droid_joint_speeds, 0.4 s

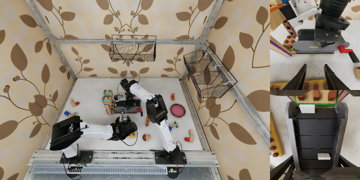R joints 36 132 116 -69 -7 -55, 373 -13 79, 0 16 -99, 100 1 0, 93. L joints -71 102 51 -8 -55 -53, 252 7 94, 87 0 -49, -1 -100 -1, 47. Camera -112 -76 867, 63 1 -78, 1 -100 0

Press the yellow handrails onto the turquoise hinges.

[-0.04, -0.06, 0.25, -0.30, 0.00, -0.01, 0.00, 0.00, -0.19, 0.12, -0.42, 0.15, -0.08, 0.50]
